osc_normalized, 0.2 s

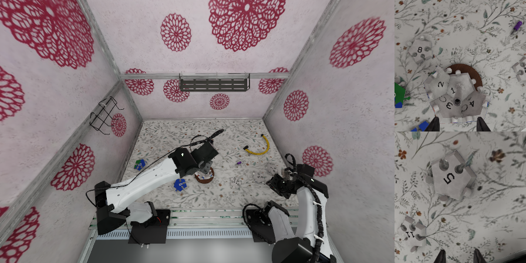R 137 -341 103, 32 14 -94, -63 -70 -32, 27. L 217 25 228, 46 -26 -85, -50 -87 0, 35. Camera -56 59 799, 64 0 -77, 0 -100 0

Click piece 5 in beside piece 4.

[-0.013, -0.034, -0.010, 0.070, -0.019, -0.205, 0.46, 0.000, 0.000, 0.000, 0.000, 0.000, 0.000, 0.23]
